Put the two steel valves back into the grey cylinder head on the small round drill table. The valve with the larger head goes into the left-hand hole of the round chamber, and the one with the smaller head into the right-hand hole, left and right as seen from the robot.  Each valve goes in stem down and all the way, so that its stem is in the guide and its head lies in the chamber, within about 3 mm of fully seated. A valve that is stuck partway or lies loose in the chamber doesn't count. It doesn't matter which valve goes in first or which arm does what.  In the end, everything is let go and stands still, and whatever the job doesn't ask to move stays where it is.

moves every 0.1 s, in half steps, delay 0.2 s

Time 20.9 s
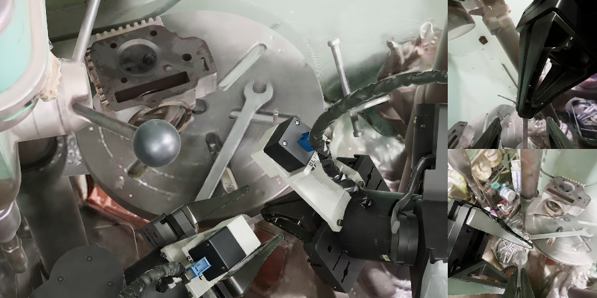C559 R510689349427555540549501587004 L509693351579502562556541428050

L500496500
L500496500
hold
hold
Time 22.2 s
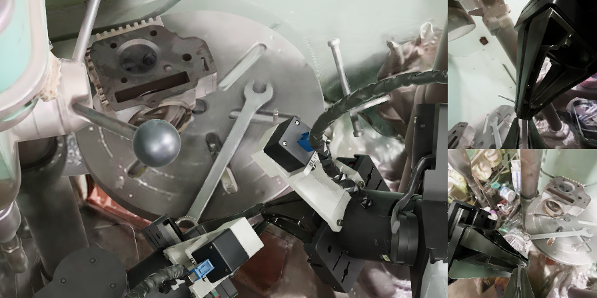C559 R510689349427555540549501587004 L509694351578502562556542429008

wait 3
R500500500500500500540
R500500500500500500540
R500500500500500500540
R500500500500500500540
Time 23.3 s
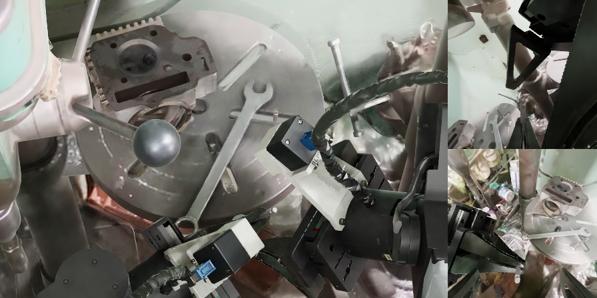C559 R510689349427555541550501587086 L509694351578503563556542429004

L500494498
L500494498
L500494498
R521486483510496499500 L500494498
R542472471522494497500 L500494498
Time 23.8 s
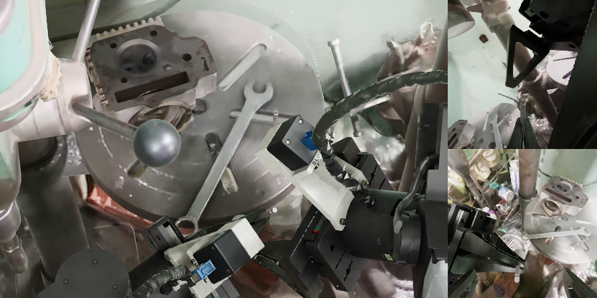C559 R511689349427555541550501587090 L509695351578503563556542429004

R542468471526494498500 L500496498
R530464470540488497500 L500502498462500471497
R518468469548482497500 L500506498425500445497
R514480469554482498500 L500506498395502421497
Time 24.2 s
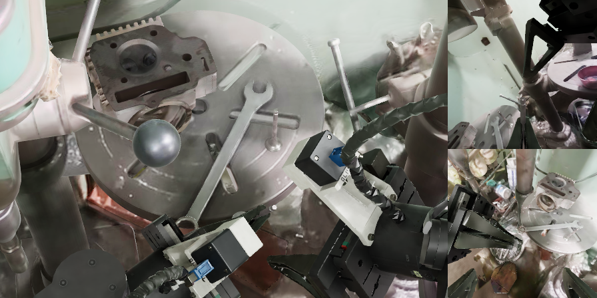C559 R517688346429555544550496586090 L509693351578500563557541429004

R510492469556482498500 L500506498380502408497
R502496474558480496500 L500506498372502401497
R499492482563480494500 L500506500368502399497
R499492490567482494500 L500506500366502399497
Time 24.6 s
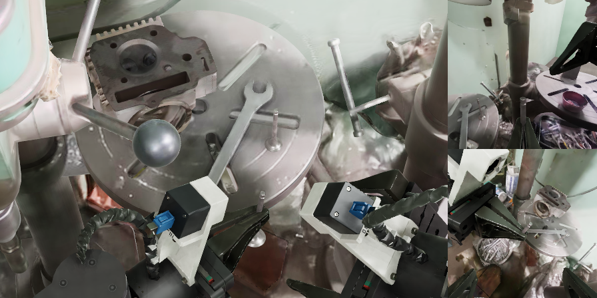C559 R520687342428548550546479586090 L509693351578500563563495422004

R498492494567482494500 L500508500366502399497
R496494498567482492500 L500508500366502399497
R494494500569482492500 L500506500366500399497
R490494503569484492500 L500508500364500397497
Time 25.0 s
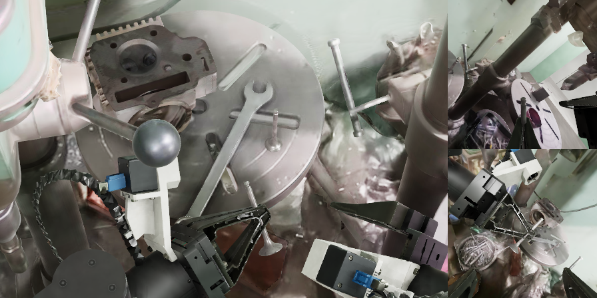C559 R520689338425537555539457581090 L510693351578500562542426448004

R487492509571486493500 L498508500364500397497
R481484519559488492500 L498508500401500425497
R478478527544492495500 L498508500437500456497
R478470529534494496500 L498508500467500480497
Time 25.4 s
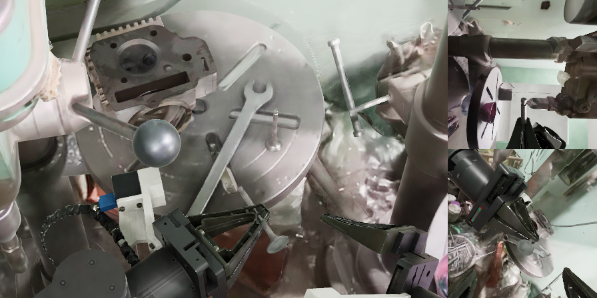C559 R518693338422523559532434568090 L510693350578500562491401512004

R484476527526500498500 L498508500483500491497
R490480527520504497500 L498508500490500497497
R492486526516504499500 L498508500492500499497
R494488524514506499500 L500508500
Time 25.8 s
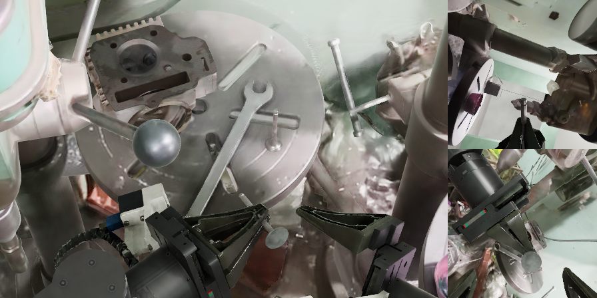C559 R513692340419515557527424559090 L510693350578500562477407530004

R495492522512506499500 L500508500
R495492518512506499500 L500506500
R499490514510506499500
R503490512508506499500
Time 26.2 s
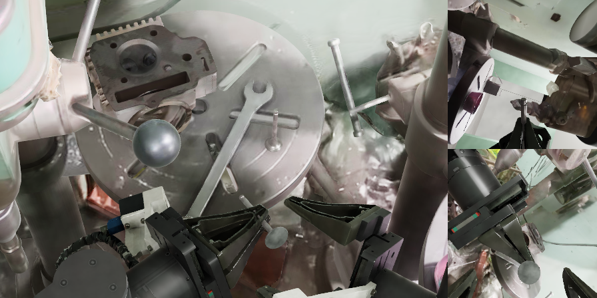C559 R511692342419514556526422557090 L510693350578501562476408532004

R505492508506506498500
R506492506506504500500
R506492506506504500500
R506492506506504500500
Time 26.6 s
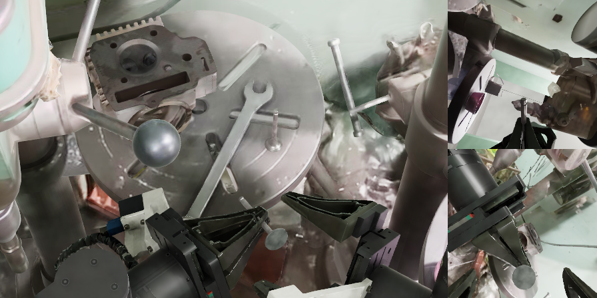C559 R511691343419513557527421556090 L510694350578502562477409533004

R504496504
R504500502
hold
hold
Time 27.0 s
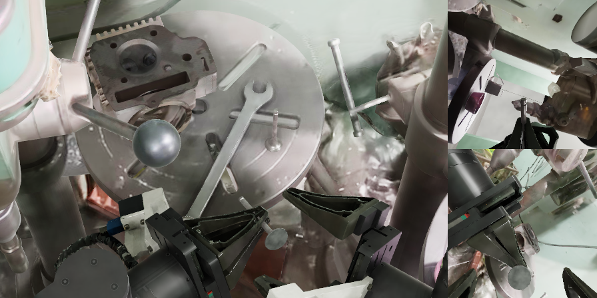C559 R511690343420512558527420553090 L510694350578502562477409533004

hold
hold
hold
R500502500498500498460
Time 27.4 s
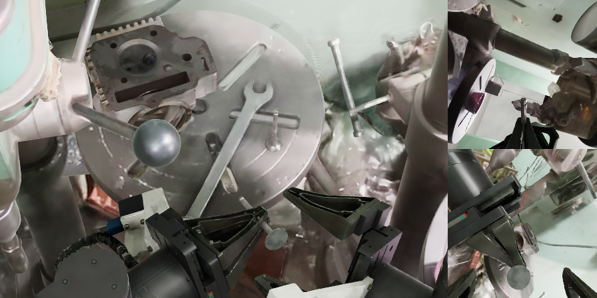C559 R511690344420511559527420553090 L510694350578502562477408533004

R500504502496500498460
R500504502498500498460
R500500502500500498460
R502496504502500498460
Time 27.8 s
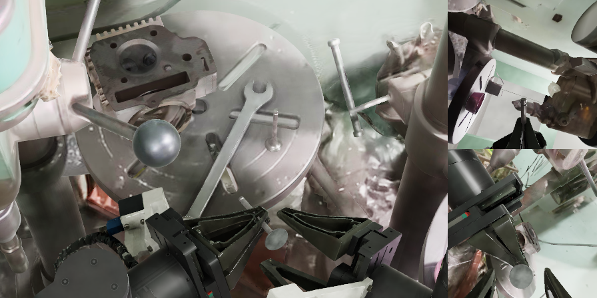C559 R511691344420512559528421554047 L510694350578502562477408533004

R500496502502498498477
R500496500502498498479 L500496500
R498496500502498498479 L500496500
R498496500502498498480 L498496500
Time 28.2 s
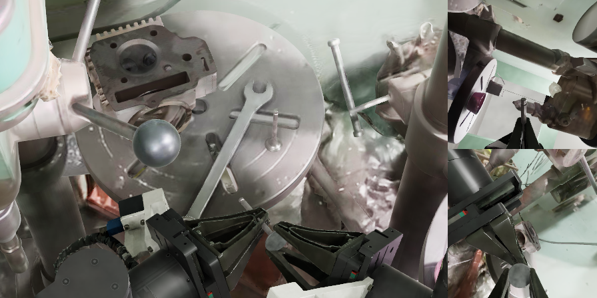C559 R511691344420513559528421554022 L510694350578503562478408533004

R498496500 L498496502
R500496500 L500496502
R500496500 L500496500
hold
hold
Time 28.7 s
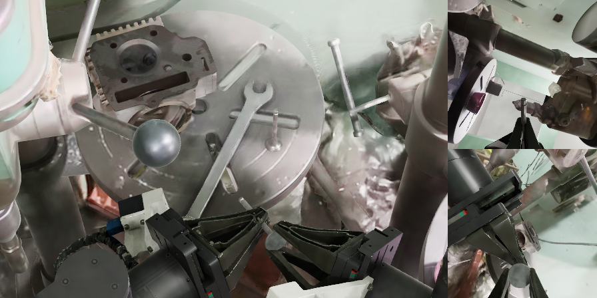C559 R511691344420513559527421554022 L510694350578503562477408533004

hold
L500498500502500498540
L500498500502500500540
L500500500500500500534
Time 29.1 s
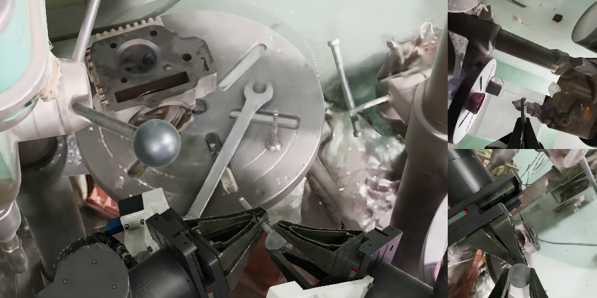C559 R511691344420513559527420554022 L510694350578502562477408532010

L500508500498500502508
L500508500
L500508500
L500508500
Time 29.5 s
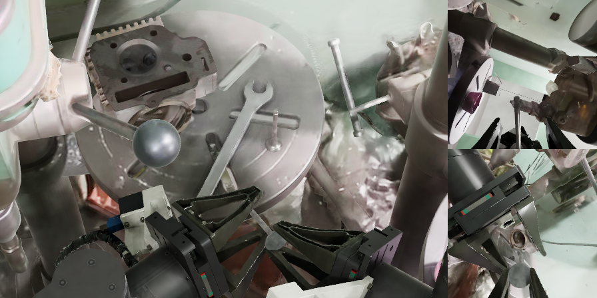C559 R511691344420513559527420554022 L510693350578500562476408531049

L500508500
L477508480
L452508463
L431506447
L447496458
R494490526488508503490 L473490478
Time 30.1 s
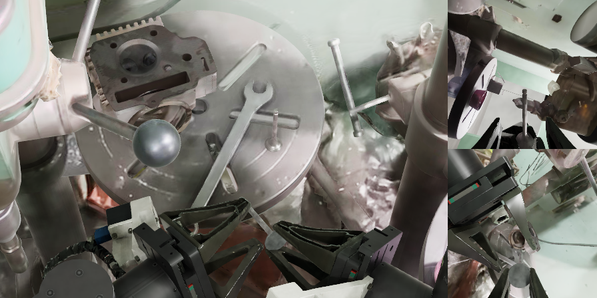C559 R511691344420513559527420554022 L507694348578503562477408533049

R488480553474516506490 L492494493
R487474577463526508490 L498500496
R494480590453534507490 L498502496
R500494592447538507490 L498502496
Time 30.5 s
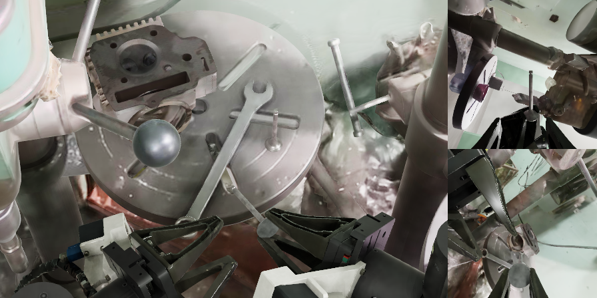C559 R509687347420514559528422556022 L501693343578502562477408532049

R502498592443540506490 L496502498
R502502590443542506490 L498504498
R500504586441542506490
R501506584443540506490
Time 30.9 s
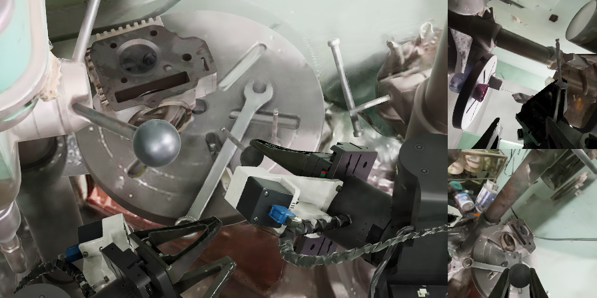C559 R506681361427523564538436566022 L500693343578501562476408532049

R502508584443540506490
R503514574443540506490
R500516564443538506490
R496522556443538506490
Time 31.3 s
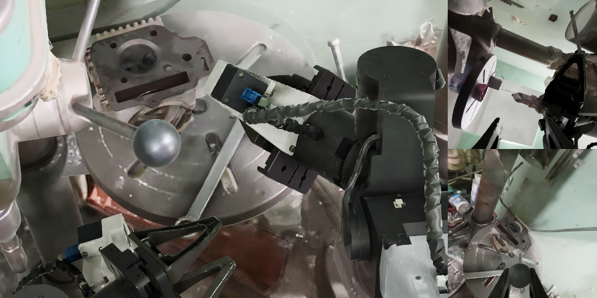C559 R504677373435534568549451572022 L500693343578501562476408532049

R493528552443538506490
R489536547445538506490
R485542543445538506490
R483546541447540509490
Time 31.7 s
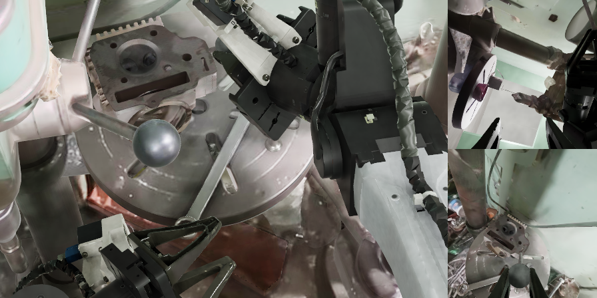C559 R501674384443547568562471573022 L500693343578501562476408532049

R479546541449540509490
R478548535449540509490
R478548533451540509490
R480548529451540507490
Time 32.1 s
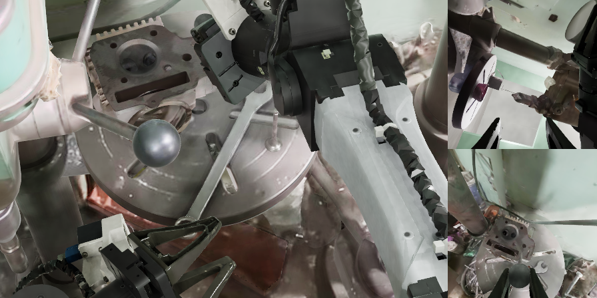C559 R496677392450559564574491566022 L500693343578501562476408532049

R480548527451540507490
R480548527451538507490
R478548525451538507490
R481550521451536507490
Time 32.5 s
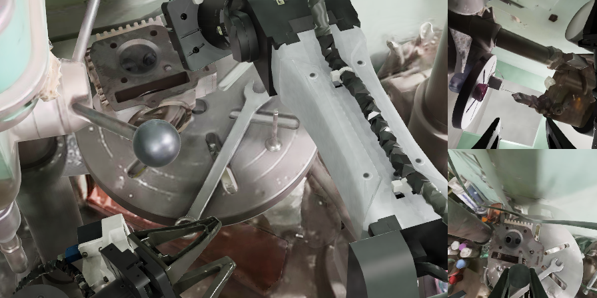C559 R490680398457570557585511551022 L500693343578501562476408532049

R483550515456532505490
R489548507460528501490
R498542500470520498490
R498538498474516496490
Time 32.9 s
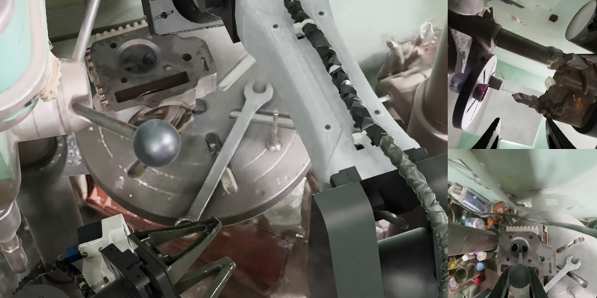C559 R485683404460577550590525535022 L500693343578501562476408532049

R498538498476514496490
R494536506478514497490
R492540505478514497490
R492540503476514496490
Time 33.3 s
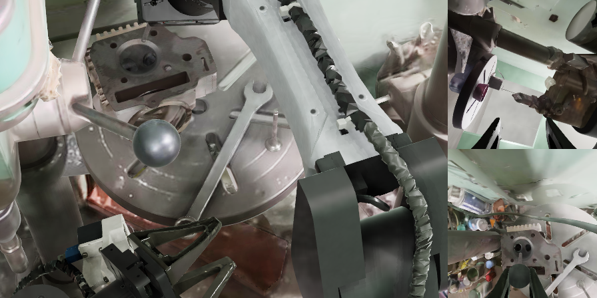C559 R484684405461580545592529526022 L500693343578501562476408532049

R496538502478512497490
R500536498484508495490
R504536494486504493490
R504532494490502493490
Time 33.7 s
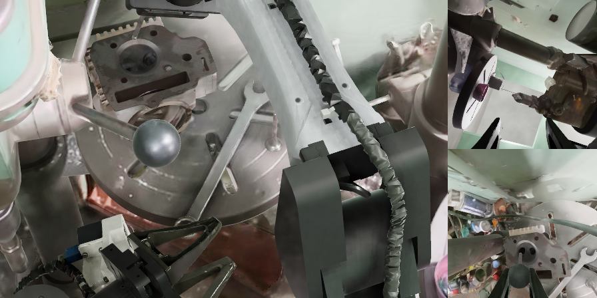C559 R482685407462583542593533518022 L500693343578501562476408532049

R502530496492500493490
R502530498492500493490
R502530498492500493490
R502528500494500494490
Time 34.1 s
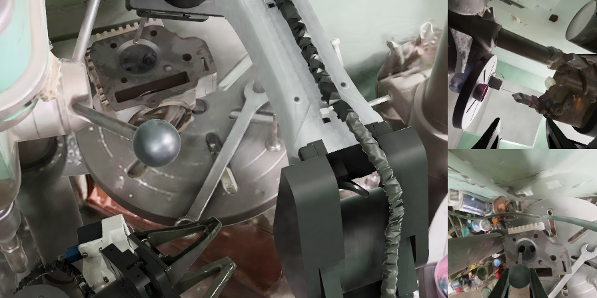C559 R482686406463584540593534516022 L500693343578501562476408532049

R502518500
R500506500
hold
hold
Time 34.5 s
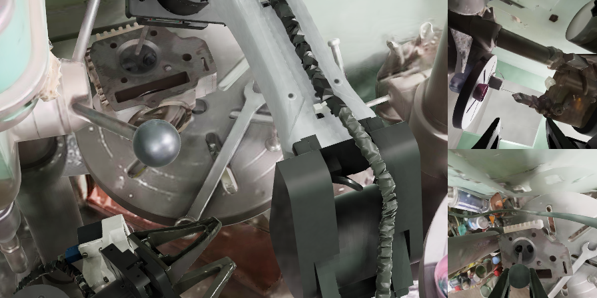C559 R482689406464586537593532515022 L500693343578501562476408532049

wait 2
R498504502
R494508502
R492512503
R490518503
R490522503
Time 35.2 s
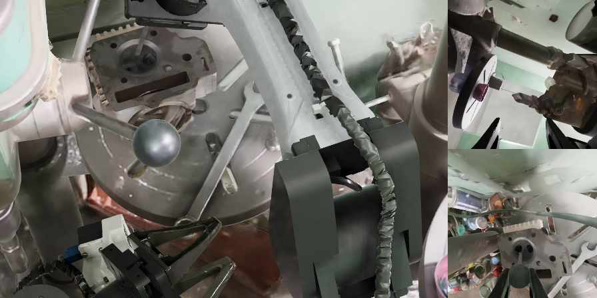C559 R482689406465586537594532515022 L500693343578501562476408532049

R492526501
R492520503
R492516505502500506490
R493508508501500510490
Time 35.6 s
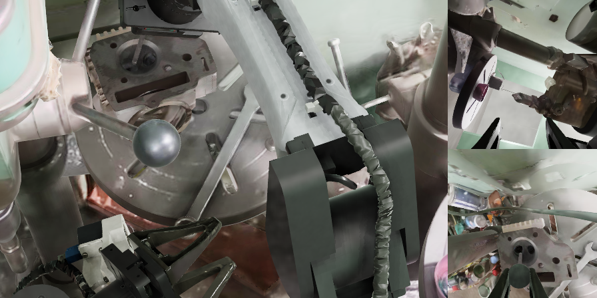C559 R481693405466587536594531515022 L500693343578501562476408532049

R493510508499500512490
R494506506499500514490
R494508504497498516490
R496512504495498516490
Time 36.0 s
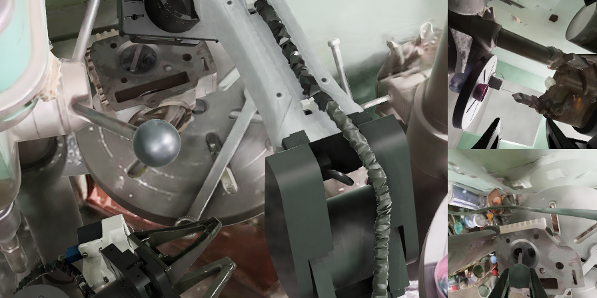C559 R480696405464587535593532515022 L500693343578501562476408532049

R498512506493498518490
R500514506493498518490
R496522504493498516490
R494524504495500512490
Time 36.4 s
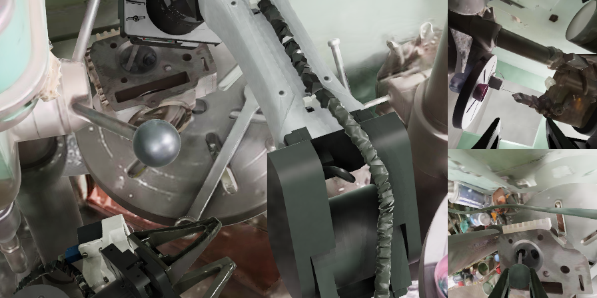C559 R479697405459585533591537516022 L500693343578501562476408532049

R492526501495500510490
R492524501495500510490
R492524499495500508490
R490524497496500506490
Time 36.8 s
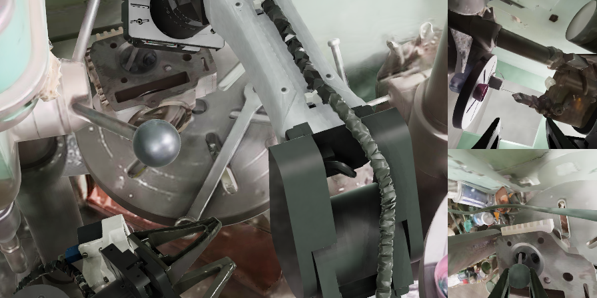C559 R478700406456584532590541516022 L500693343578501562476408532049

R490526497498500506490
R492526499
R494526500
R496520500
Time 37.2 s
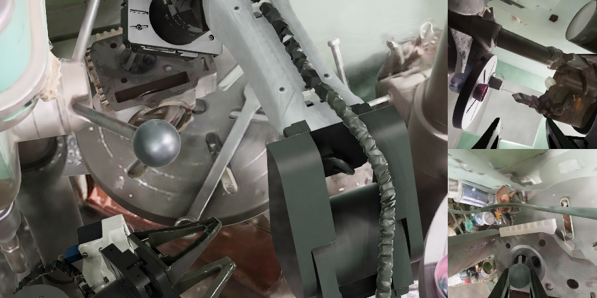C559 R478702405455584531589543515021 L500693343578501562476408532049

R496522500
R496520500
R498514500
R500508500
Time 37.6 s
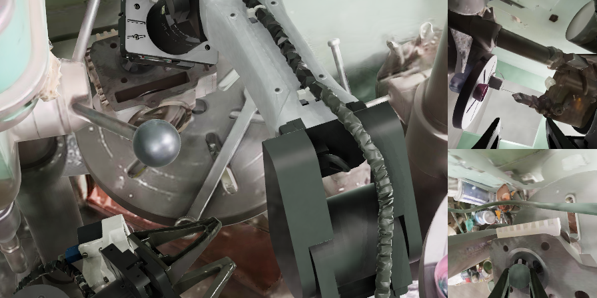C559 R476705405453583530588544515021 L500693343578501562476408532049

R502504502
R504502502
R504502502
R504502502
